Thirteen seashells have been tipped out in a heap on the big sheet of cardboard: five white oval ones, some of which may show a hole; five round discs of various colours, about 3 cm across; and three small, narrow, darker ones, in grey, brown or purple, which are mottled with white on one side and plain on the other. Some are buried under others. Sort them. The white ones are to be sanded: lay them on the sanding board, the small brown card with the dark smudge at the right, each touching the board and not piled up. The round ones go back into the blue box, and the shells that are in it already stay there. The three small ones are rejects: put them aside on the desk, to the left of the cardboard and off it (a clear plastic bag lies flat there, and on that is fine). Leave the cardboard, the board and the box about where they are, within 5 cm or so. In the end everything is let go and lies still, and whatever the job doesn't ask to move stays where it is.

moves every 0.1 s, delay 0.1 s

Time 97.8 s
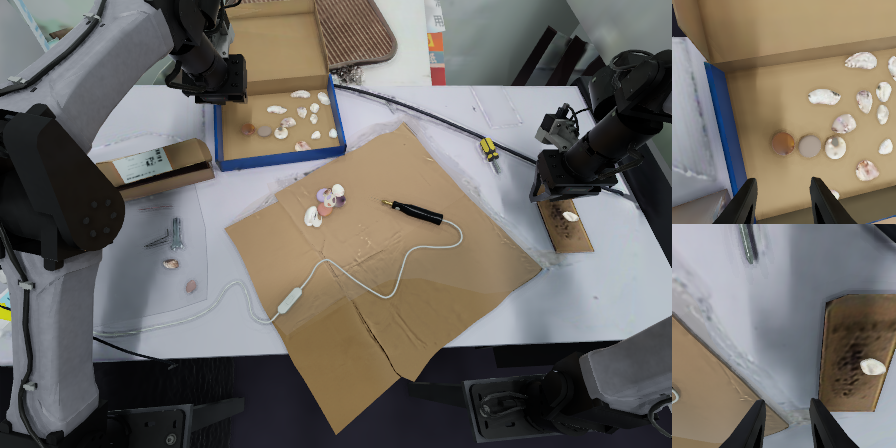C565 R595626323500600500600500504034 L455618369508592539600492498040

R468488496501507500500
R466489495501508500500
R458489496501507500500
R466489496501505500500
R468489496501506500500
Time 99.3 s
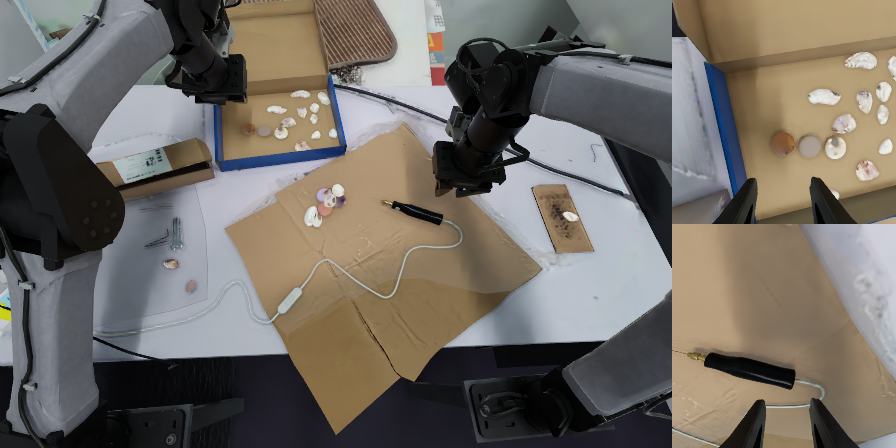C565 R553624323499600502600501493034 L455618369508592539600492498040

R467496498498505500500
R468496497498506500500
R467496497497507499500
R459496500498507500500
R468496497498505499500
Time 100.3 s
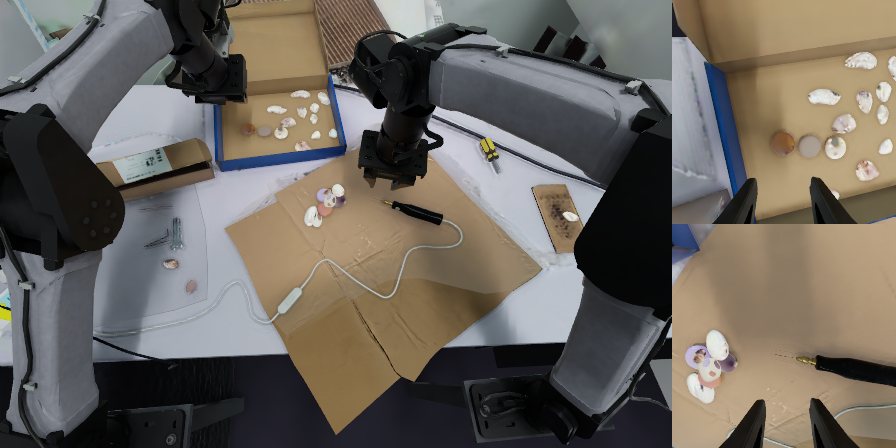C565 R523623326498600503599503486034 L455618369508592539600492498040

R469498493496506498500
R461497497497506499500
R472498494497505498500
R477505491496505498500
R482510492496505497500
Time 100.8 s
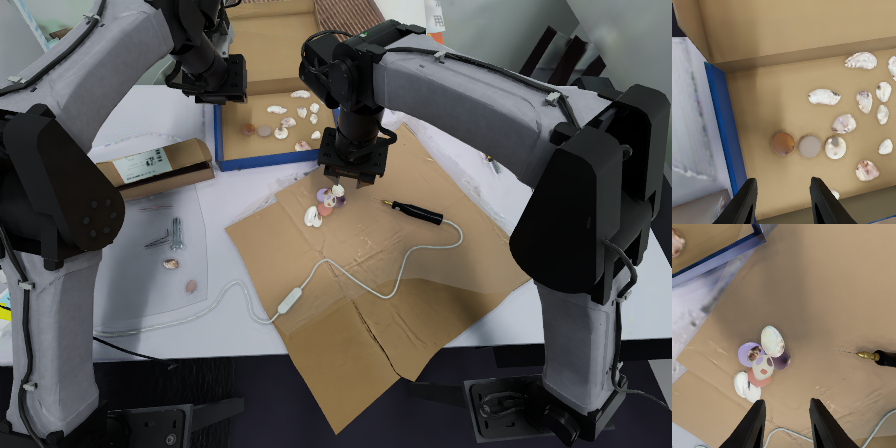C565 R508623326497600504598504483034 L455618369508592539600492498040

R481513494496505498500
R482514494497504498500
R486509493497503498500
R491507494498503499500
R496507495498503499500
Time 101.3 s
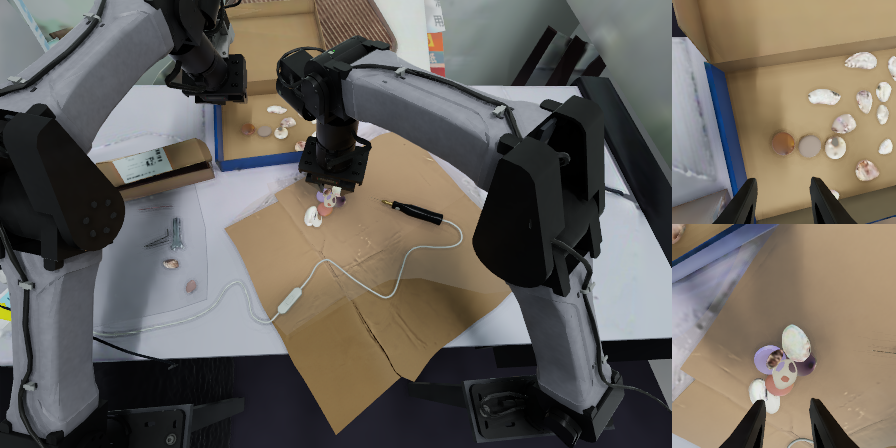C565 R502629326498600502598502479034 L455618369508592539600492498040

R499508495498502499500
R499511495
R499514495
R498515496
R497514498
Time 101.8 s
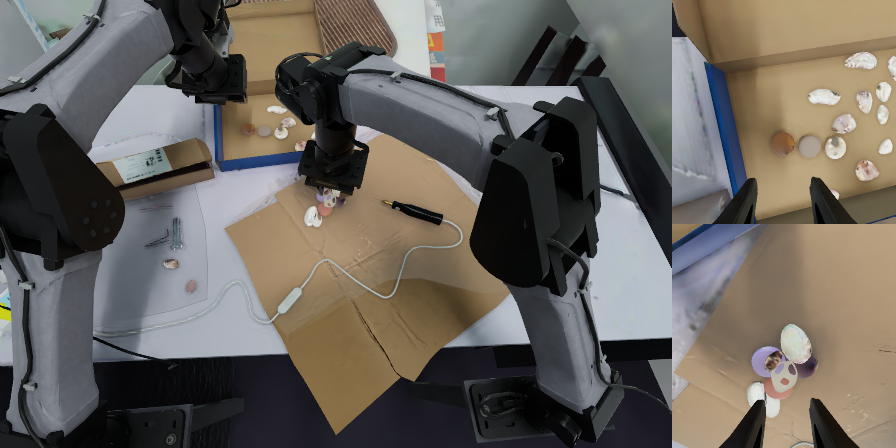C565 R502631325499600501597501478034 L455618369508592539600492498040

R496510498
R496508498
R497507497
R498507497
R498507497
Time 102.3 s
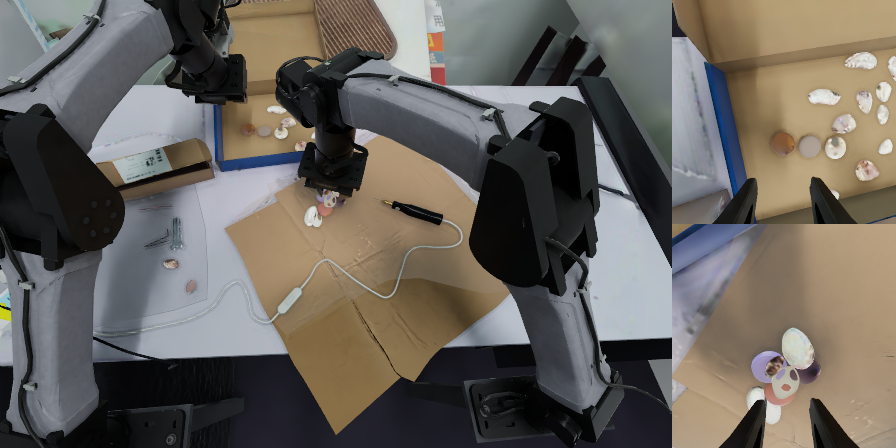C565 R502632326499600501597501478034 L455618369508592539600492498040

R498506497
R498504497
R498501498
hold
hold
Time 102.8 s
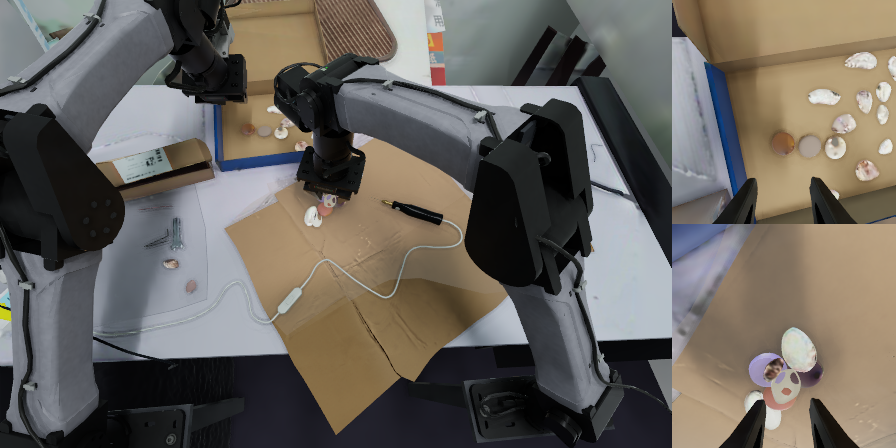C565 R502634325500600500597500477034 L455618369508592539600492498040

hold
R500506499
R500512499
R500510499
R499505501
R498501502
hold
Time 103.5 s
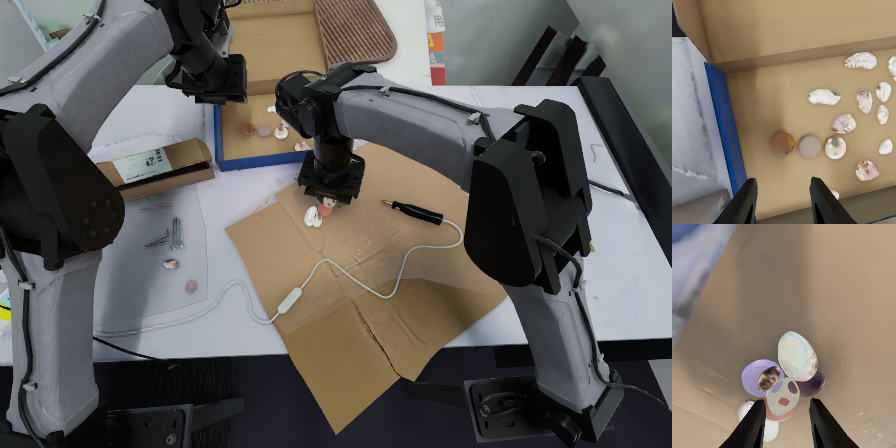C565 R502637325500600500597500477034 L455618369508592539600492498040

hold
hold
R500503500
R500505500
R500507500
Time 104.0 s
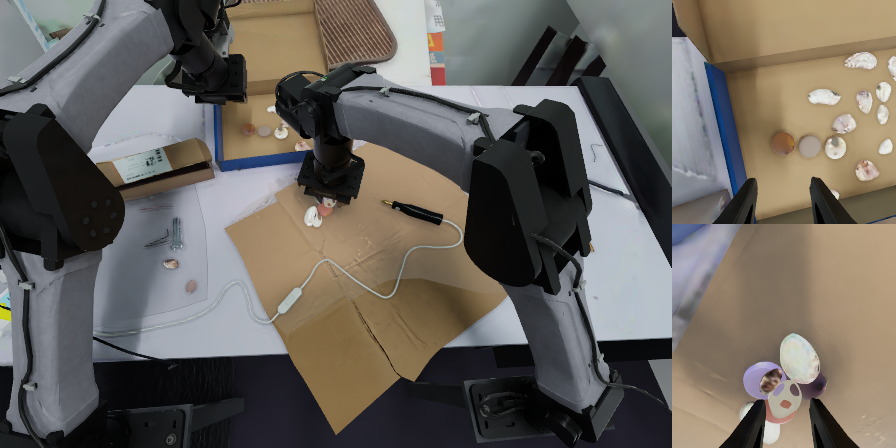C565 R502637325500600500597500477034 L455618369508592539600492498040

R499507500
R499505501
R499504501
R499504501500500500495
R499504501500500500495
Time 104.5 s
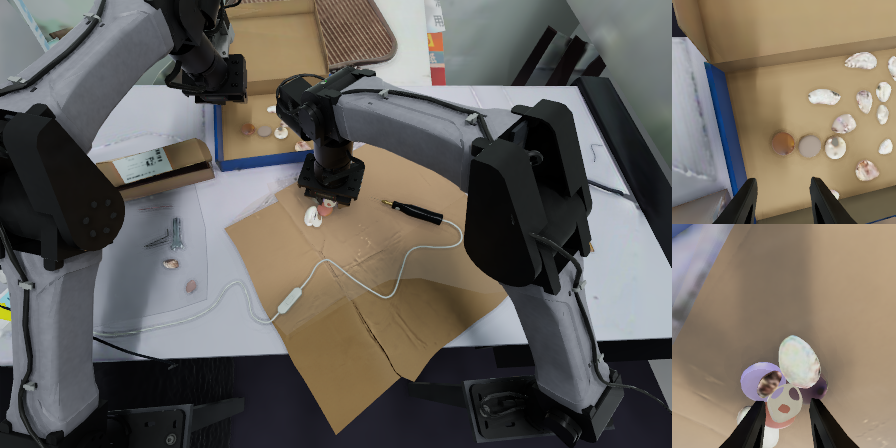C565 R502638325500600500597500477033 L455618369508592539600492498040

R499504501500500500495
R499504501500500500495
R499504501500500500495
R499504501500500500495
R500504500500500500495
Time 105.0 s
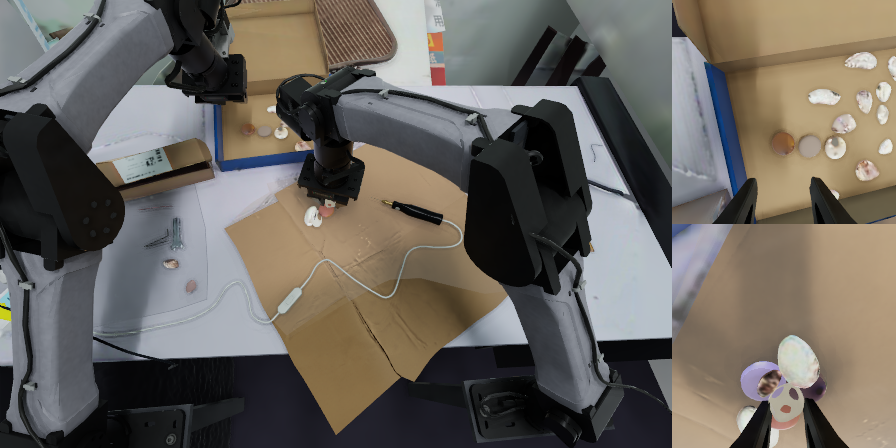C565 R502638325500600500597500477024 L455618369508592539600492498040

R500504500500500500495
R500504500500500500495
R500504500500500500495
R500504500500500500495
R500504500500500500495
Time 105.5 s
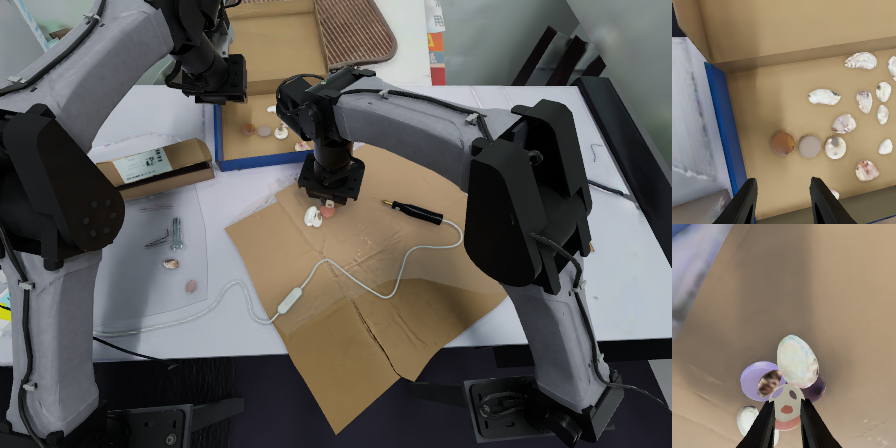C565 R502638325500600500597500477020 L455618369508592539600492498040

R500499500500500500508
R500494500
R500480500
R499466500
R499453500
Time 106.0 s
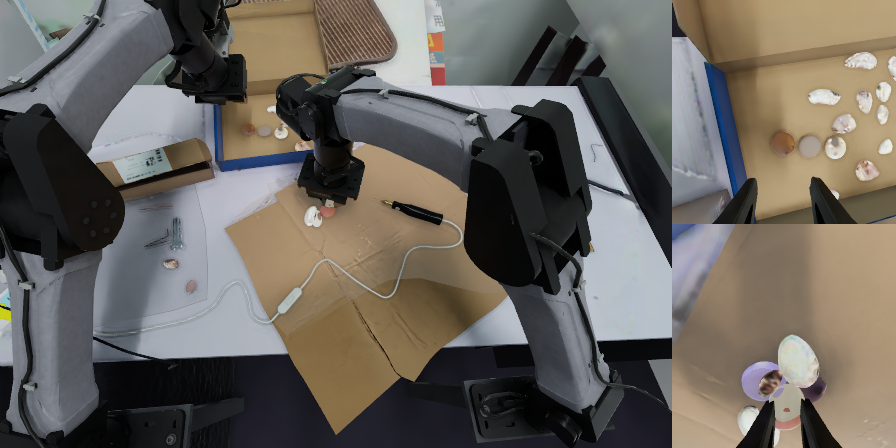C565 R501637325499600501597501477020 L455618369508592539600492498040

R502445497
R506458493497500498500
R510473490496500497500
R511487488495500496500
R510490490496500496500
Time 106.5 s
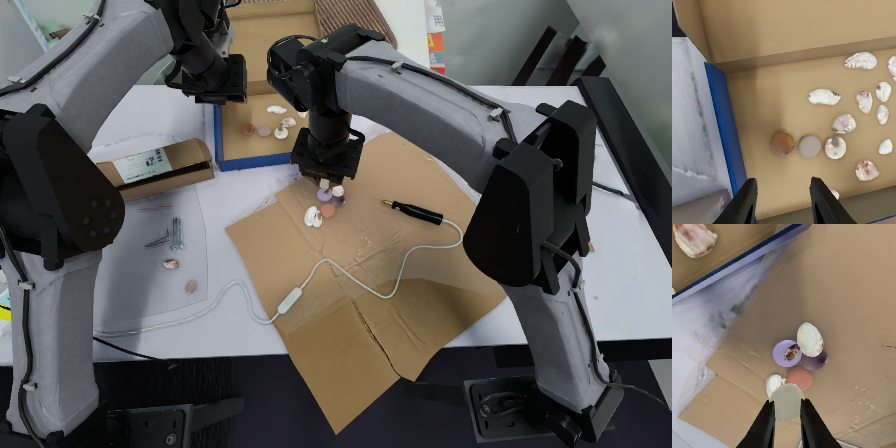C565 R499625327497600503597504477020 L455618369508592539600492498040

R508490492497500497500
R506489494
R504490495
R503492497
R503496497
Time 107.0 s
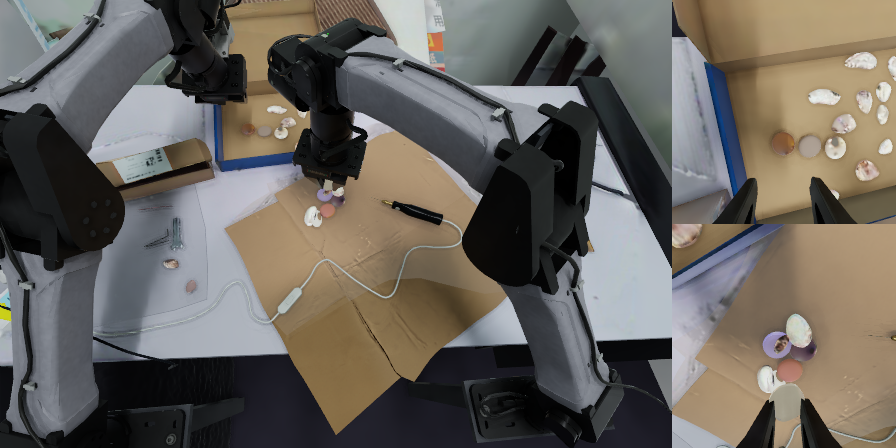C565 R501624325500600501597501477020 L455618369508592539600492498040

R501496499
R500496501
R499496501
R499497501
R499498501
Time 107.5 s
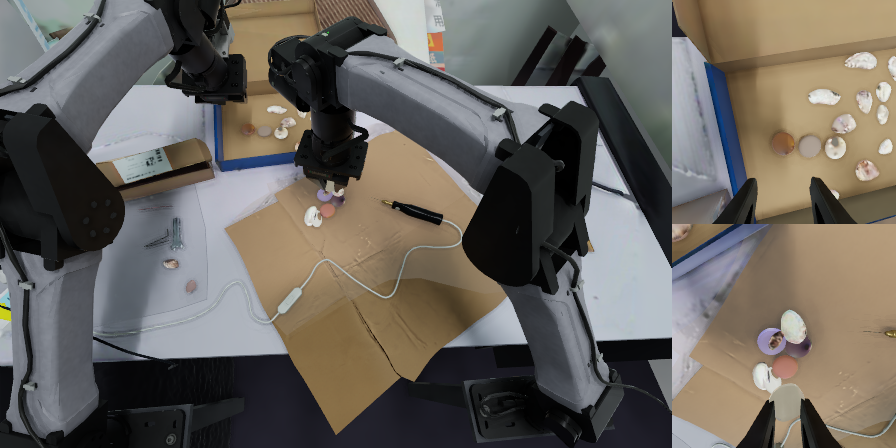C565 R502623325501600499597499477020 L455618369508592539600492498040

R499498501
R499498501
R499498501
R499498501
R499498501
R499498501
R499498501
R499498501
R499498501
R499498501
R499498501
R514498502501499501500 L506501495499503501495
R529499503501498501500 L512501490498506502495
R542499503501497501500 L516502485497508503495
R532496510503497502500 L515501487498508503495
R532497513503496503500 L518500484497509504495
R533500511503494502500 L517501483497510505495
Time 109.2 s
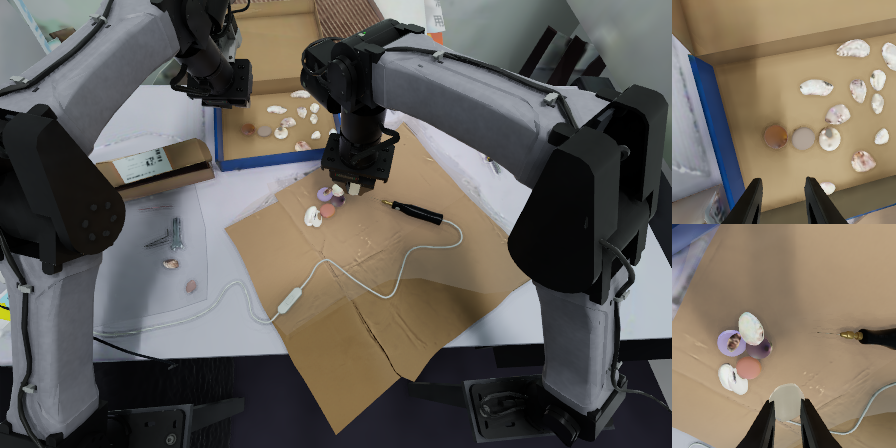C565 R513623324501600498597498477020 L458618367509592537600493493032

R542503506502493501500 L517502480496510505495
R533501508502495501500 L512503482496508505495
R533499510503494502500 L513503482496509505500
R534500509503493502500 L513503481495509506500
R542503505502493501500 L515504478494511506500
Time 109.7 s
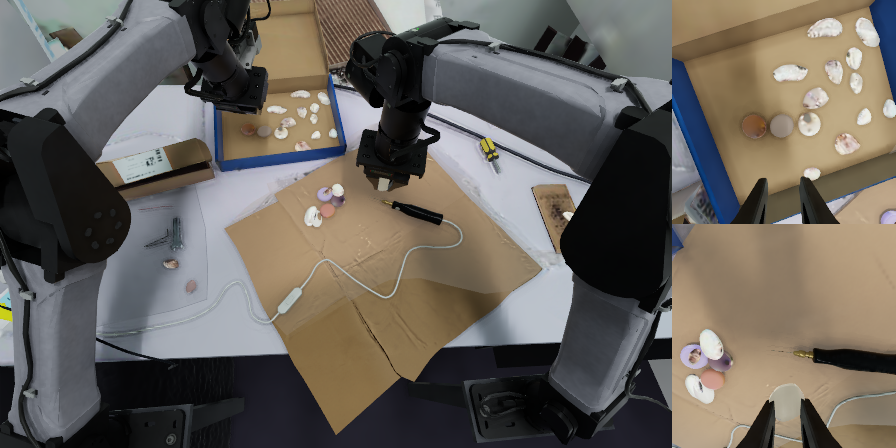C565 R526623325501600499598499480020 L464618362509593535599496484025

R547501508502494501500 L518504476494512506500
R547501509502493501500 L518503476494512506500
R546501508502492500500 L517502476494512506500
R532502505502492500500 L510502481495509505500
R533502504502492500500 L510501481496509505500
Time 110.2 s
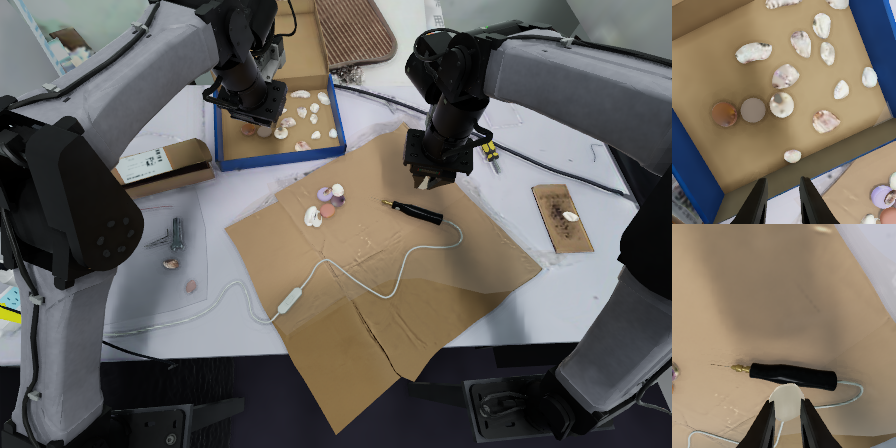C565 R544623327500600499599499483020 L472619356509595529596500471025

R536502504502492500500 L512501481496509505500
R545503505502493500500 L515501478495510505500
R549502506502494500500 L517502476494512505500
R548502506502493500500 L517503475494512505500
R547502505501491500500 L516502477494512505500
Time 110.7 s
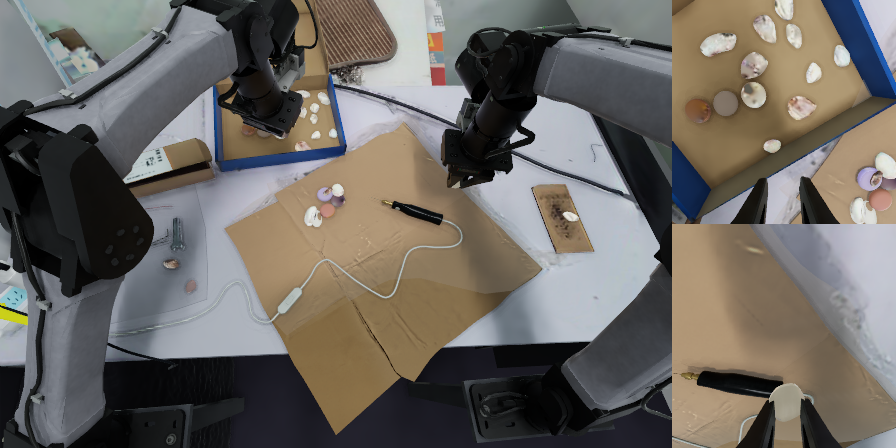C565 R560623328500600499599500487020 L478619351509596525592502461025

R534502503501492500500 L511501483495509504500
R534503502501492500500 L512501482495509504500
R536503501501492500500 L513502482495510504500
R544503502501492499500 L516506479494511505500
R549502503502493499500 L519507477494512504500
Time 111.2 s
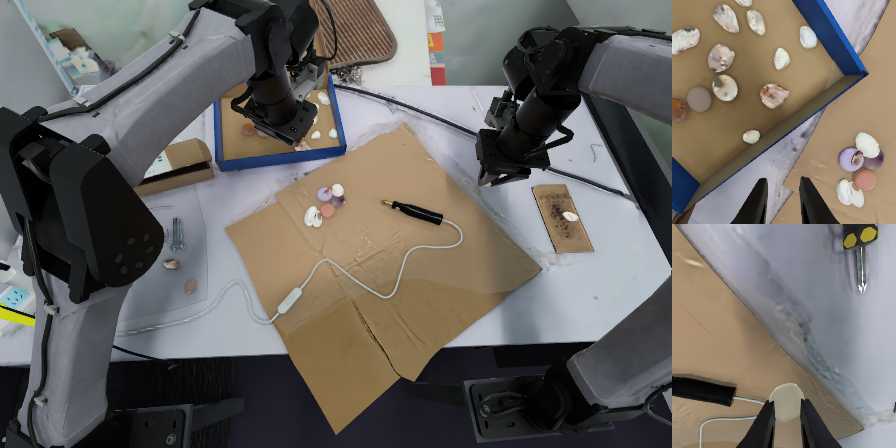C565 R574624329500600499600500492020 L484618345509597521587503451025

R549502503501492499500 L519509477494512504500
R547503503501491499500 L517512477493512505500
R534503503501492499500 L511512482493509504500
R535503505501492499500 L512513482493510504500
R538503507501492499500 L513517481493510504500
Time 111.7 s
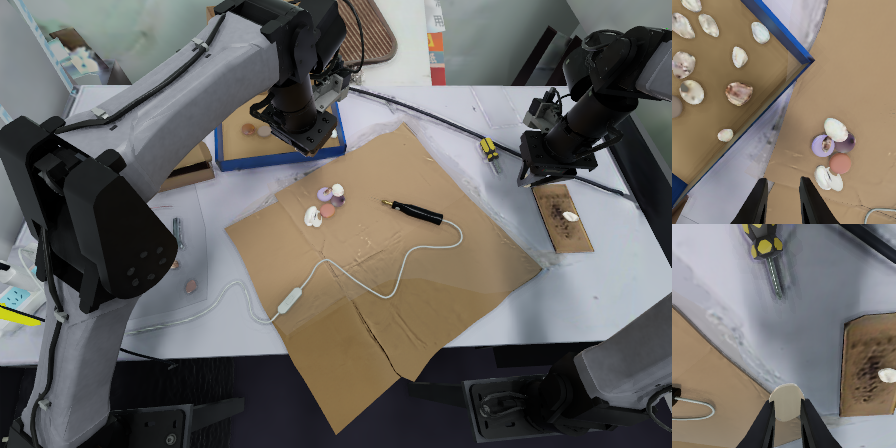C565 R591624329500600499600500496020 L491616340509598519580504440025

R547504508501493499500 L516520477492512504500
R551509506499493499500 L516527477491513505500
R550515503497492500500 L513533479490513505500
R547517502496491500500 L509538481489512506500
R534515500496492501500 L505538485489509505500
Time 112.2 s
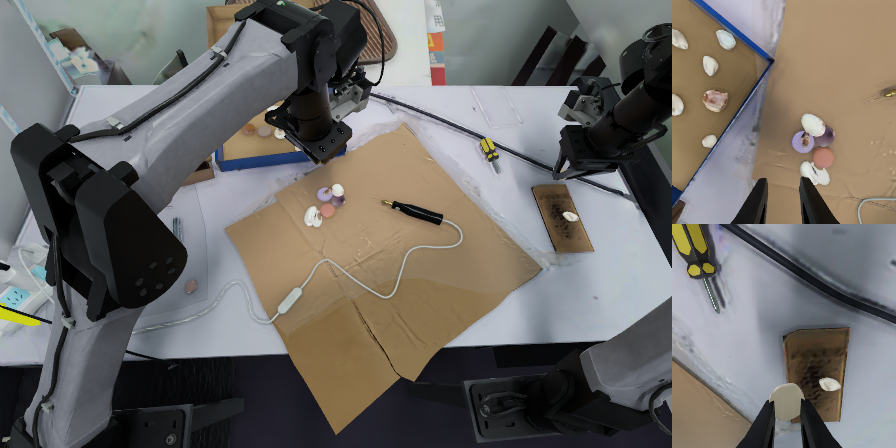C565 R609622333501600504600499500020 L497617335509598517572505431025

R524522499496493501500 L504539485489508505500
R515529497496494501500 L505536486489507504500
R513534498496495501500 L505534486490507503500
R514535498497496501500 L505535486490506503500
R513534498497497501500 L505532486490506503500
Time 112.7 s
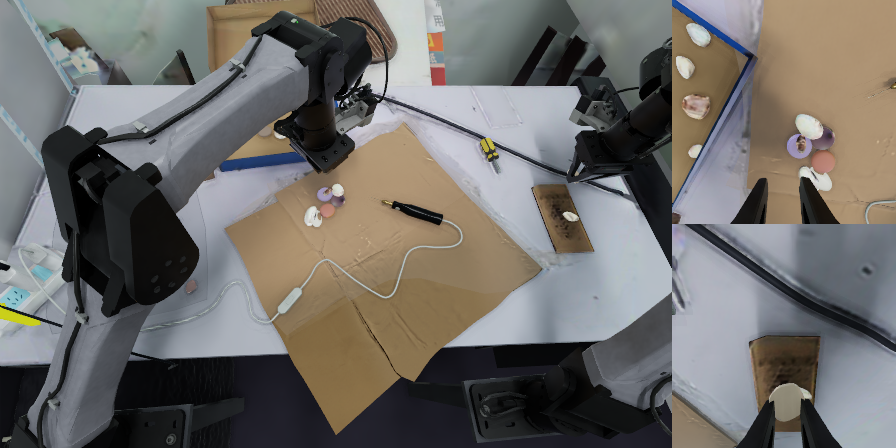C565 R616626333501600503600499505020 L498622334508599513567505426025

R511531497497497501500 L504532487491505503500
R508529498497497501500 L504534487491504503500
R506528497497498501500 L503535488491503503500
R505529496496498501500 L502537488491503503500
R504530495496499501500 L502539488491503503500
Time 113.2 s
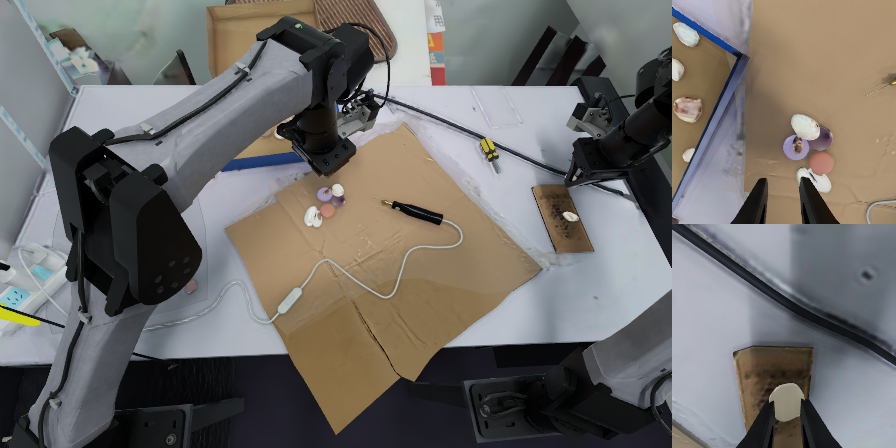C565 R619630334501600504600498507020 L499623333507599512566504425025

R504530495496499501500 L502540489492503503500
R504527495496499501500 L503536490492502502500
R505524495497499501500 L504532491493502502500
R505521495497499501500 L504529492494502501500
R504520495496499501500 L504529491493502501500
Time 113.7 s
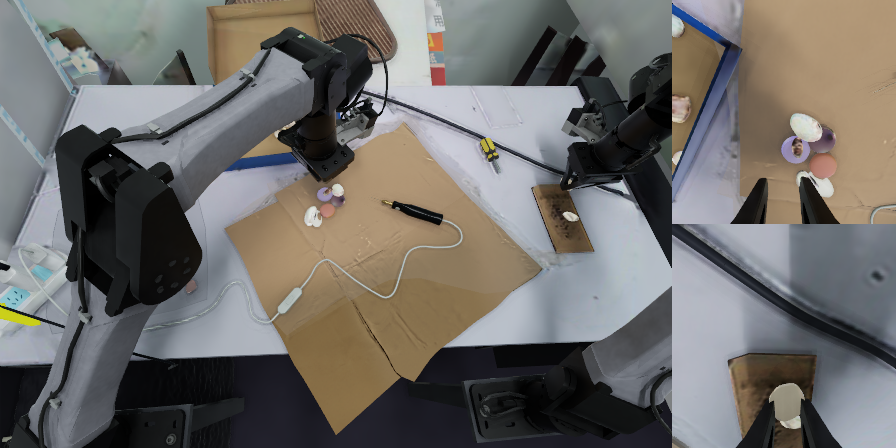C565 R619633334501600504600498507020 L498626332506599510566504425025

R504519495496499501500 L503528491493502502500
R504519495496499501500 L504525491493502501500
R504516495497499501500 L504522492494502501500
R503510496498500500514 L503515494496502501500
R502504498499500500510 L501505497
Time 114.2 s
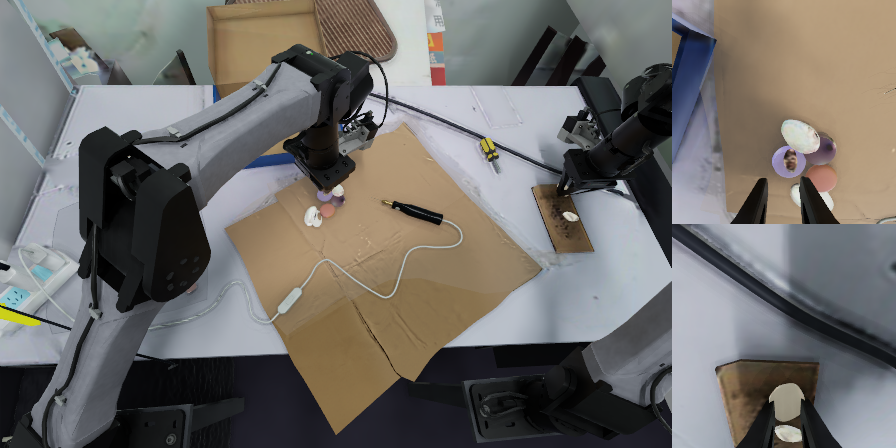C565 R619638333500600501600500508022 L499633330505600505565501424025

hold
hold
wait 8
R500488500 L500505500500499500500
R500476500 L500510499500498500500
R500466500 L500510498
